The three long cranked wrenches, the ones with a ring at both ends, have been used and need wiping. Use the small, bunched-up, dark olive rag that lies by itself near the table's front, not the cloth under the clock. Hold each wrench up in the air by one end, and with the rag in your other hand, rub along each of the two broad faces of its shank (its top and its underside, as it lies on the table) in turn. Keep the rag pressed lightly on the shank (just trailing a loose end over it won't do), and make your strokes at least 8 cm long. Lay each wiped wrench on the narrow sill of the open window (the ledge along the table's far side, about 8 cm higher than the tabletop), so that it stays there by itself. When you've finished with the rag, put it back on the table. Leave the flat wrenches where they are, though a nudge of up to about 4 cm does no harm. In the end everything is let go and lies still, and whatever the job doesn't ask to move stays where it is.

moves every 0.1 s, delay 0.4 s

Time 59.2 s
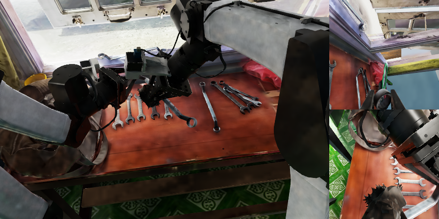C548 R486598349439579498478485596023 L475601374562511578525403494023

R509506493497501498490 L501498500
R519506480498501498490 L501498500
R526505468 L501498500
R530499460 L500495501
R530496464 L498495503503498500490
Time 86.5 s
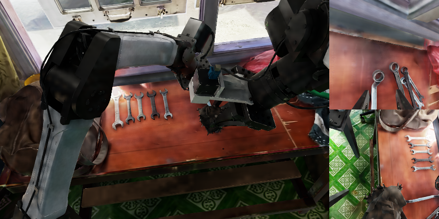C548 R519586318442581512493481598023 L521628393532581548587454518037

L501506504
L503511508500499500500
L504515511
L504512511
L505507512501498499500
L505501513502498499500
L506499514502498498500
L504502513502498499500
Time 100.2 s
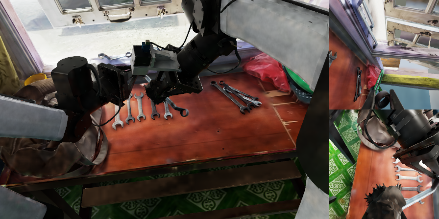C548 R494590345439579502479481596023 L475600374554520582511402516020

R519525509500495502490 L502504498
R514518506500496503490 L501502499
R503517500501494504490
R494516495502493505490
R490519491501493505490
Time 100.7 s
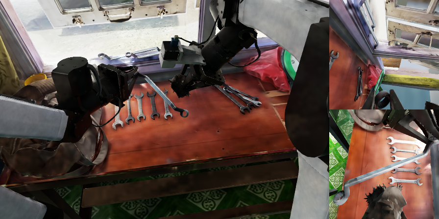C548 R507597353442582500480486597023 L475600374554521582512402517020

R489518491500493505490
R489514492501494505490
R491512493501495505490
R492512492500495504490
R492511492500496504490
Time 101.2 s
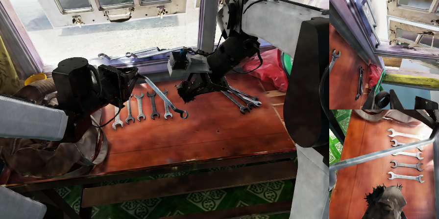C548 R509604355442581500476483596023 L475601373554522581512402518020

R492510492500496504490
R493510491499496504490
R494506492499496504490
R495504492498497504490
R496504491497497504490
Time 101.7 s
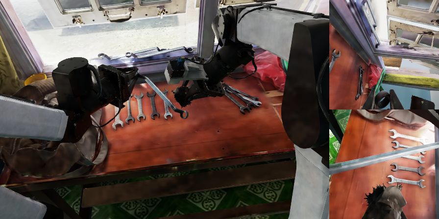C548 R507608355441580500473480594023 L475601373554522581512402518020

R496504490497498503490
R496505490497498503490
R497505490496498503490
R497503492497498503490
R498500495498499502490
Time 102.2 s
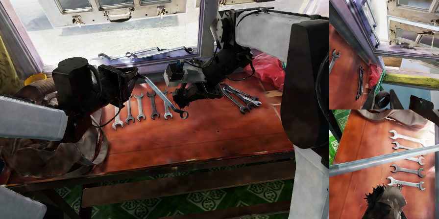C548 R506609355440580501472478593023 L475601373554522581512402518020

R499501495
R500502496
R501501497
hold
hold
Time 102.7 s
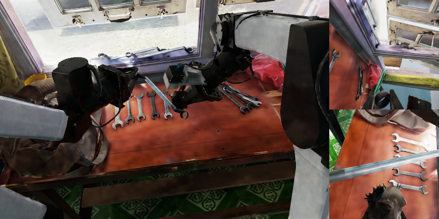C548 R505610354438578499471478593023 L475601373554522581512402518020

hold
hold
hold
R490495494501499500490
R479491488
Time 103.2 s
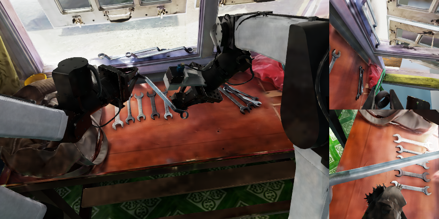C548 R505610353437578497471480593023 L475601373554522581512402518020

R478486485
R483478487504501501490
R491476500505503501490
R493480508505503500490
R485484522504502500490 L499502501
R477485535505501501490 L499502501
R477486533504501502490 L499503501
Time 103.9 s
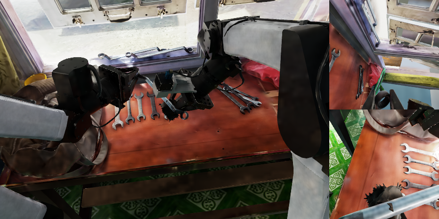C548 R499610347438578493468483593023 L475601373555522580512402518020

R474490532503500502490 L499504501
R474490532 L499504500
R477489529502501502490 L500504500
R478491526 L501504499
R480492523 L502504499
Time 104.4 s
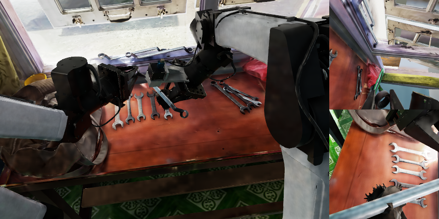C548 R495609355439579496469481593023 L475600373555520581511402517020

R484492523 L501503499
R487494516 L501503500
R496493497 L501502500
R502490485
R509489473
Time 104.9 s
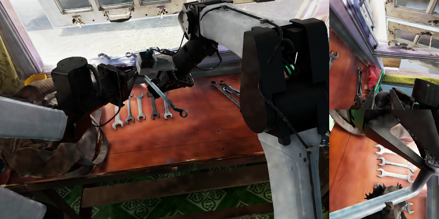C548 R489609366438579496469480593023 L475600374554521582512402517020

R514480468505500502490 L500498500
R510472481509500503490 L500497500
R512472481509500503490 L499497501
R512477476508500504490 L498498502
R510479478507499503490 L498499502
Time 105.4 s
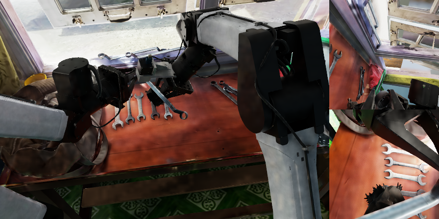C548 R490613360440579491469488594023 L475602373554523581513403519020

R509477480508499504490 L498500502
R509478483508499504490 L498500501
R507481483507499503490 L498501501
R504480491507499503490 L498501501
R494482504506499503490 L496500502
